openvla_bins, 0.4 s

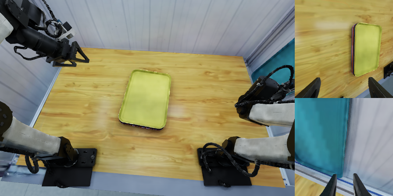R 548 -3 572, 94 -10 34, 26 84 -48, 27. L -262 -139 520, 50 22 83, 86 -7 -50, 76. Camera 615, 0 -45 -89

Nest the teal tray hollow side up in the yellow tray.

134 128 132 128 129 128 69 128 128 128 128 128 128 207
